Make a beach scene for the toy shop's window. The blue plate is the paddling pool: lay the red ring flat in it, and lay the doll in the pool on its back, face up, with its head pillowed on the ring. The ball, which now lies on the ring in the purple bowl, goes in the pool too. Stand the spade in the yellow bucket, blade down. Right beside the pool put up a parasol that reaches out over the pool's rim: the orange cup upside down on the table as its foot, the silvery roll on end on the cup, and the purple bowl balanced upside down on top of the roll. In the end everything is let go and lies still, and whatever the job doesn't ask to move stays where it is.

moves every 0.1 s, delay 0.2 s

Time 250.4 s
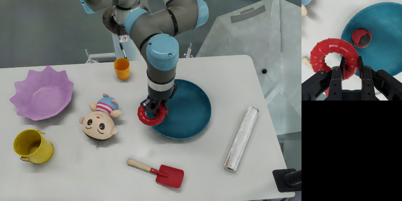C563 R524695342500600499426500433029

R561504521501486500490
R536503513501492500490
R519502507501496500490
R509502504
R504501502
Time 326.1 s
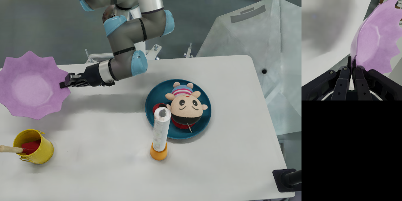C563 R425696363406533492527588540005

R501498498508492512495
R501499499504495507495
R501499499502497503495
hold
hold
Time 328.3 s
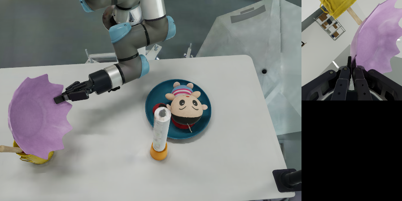C563 R435670333421481442441548565005

R567442463514484558495
R573444471511487560495
R578448479508490561495
R581453487504493561495
R583459494501495561495
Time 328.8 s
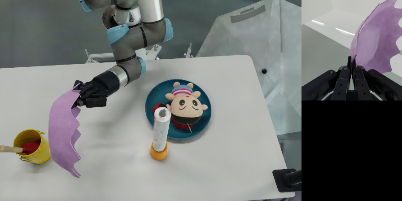C563 R453654322450454427417500556005

R583465502497497559495
R581471508494499557495
R578477513491500554495
R573483517489501550495
R567488520488502545495
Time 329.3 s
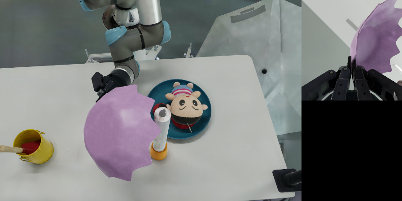C563 R480641322493433426433448554005

R560493521488502540495
R552496521488502535495
R543499519489502529495
R534500515490502523495
R523501511493501517495
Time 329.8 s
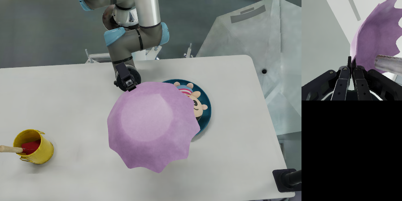C563 R497639327520427434457433561005

R514501507495501510495
R507501504497501506495
R503501501499501503495
hold
hold
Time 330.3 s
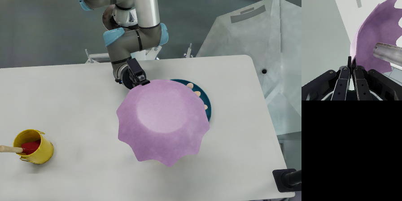C563 R503639330529427439468432566005

hold
hold
hold
hold
hold
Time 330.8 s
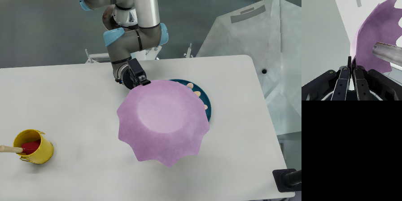C563 R503639330529427438468432566005

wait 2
R499505501
R499511501499499500495
R499517501
R499523501499498500495
R500519501
R500515501
R500511501
R501508501
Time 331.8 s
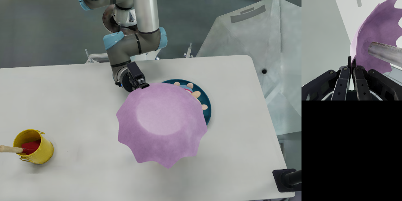C563 R503644330530426439467432566005

R501507500
R501506500
R501506500
R501505500500500500540
R501504500500500500540
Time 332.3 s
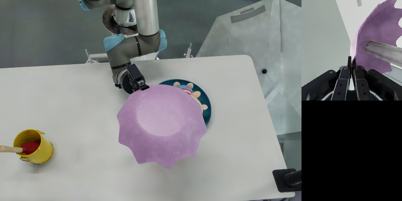C563 R503646330530426439467432566005

R501503500500500500540
R501502500500500500540
R501502500500500500540
R501502501500500500540
R499505505500500500538
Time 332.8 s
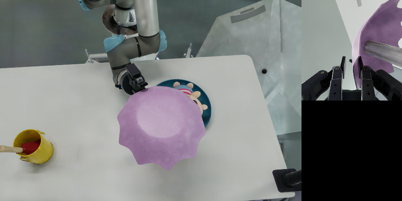C563 R503646330530426439467433566044

R496508509500500500535
R495509510500500500530
R494510513500500500519
R493510514500500500505
R492508516
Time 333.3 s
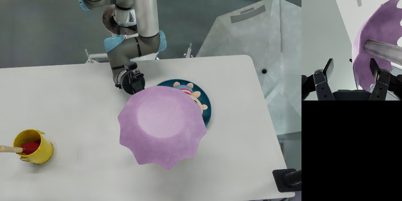C563 R502649332530426440467433566080

R491507518
R490504520
R489503521
R489501522
R488500522
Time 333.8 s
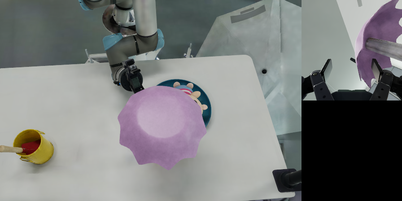C563 R499651338530426440467433566080

R489499521
R489497521
R489496520
R490495519
R491492518
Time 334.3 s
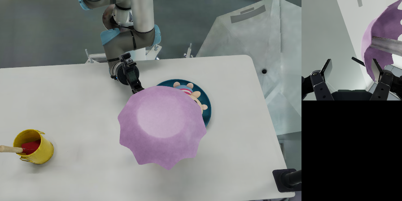C563 R497651343530426439467433566080

R491489518
R492489516
R492486515
R493485514
R493483514
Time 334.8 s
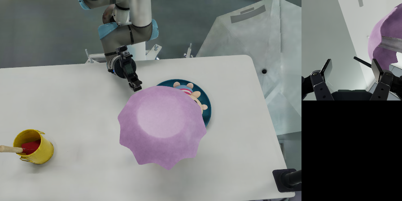C563 R494648349530426440467433566080

R493482515
R492481515
R493484512
R495489509
R497493505
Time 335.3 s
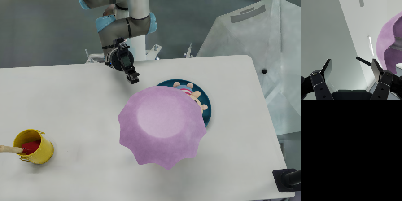C563 R492643353530426440467433566080

R498496503
R499498502
hold
hold
hold
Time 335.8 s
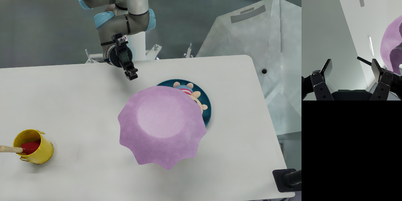C563 R492641354530426440467433566080

hold
hold
hold
hold
hold
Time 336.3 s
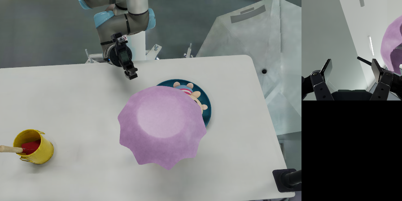C563 R491641354530426440467433566080

hold
hold
hold
hold
hold
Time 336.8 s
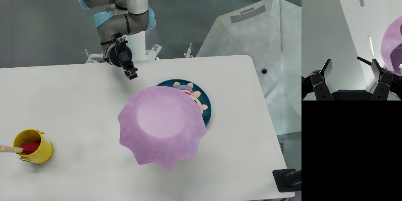C563 R491641354530426440467433566080

hold
hold
hold
hold
hold
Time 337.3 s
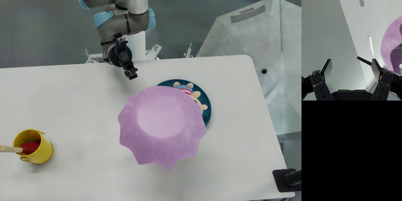C563 R491641354530426440467433566080

done
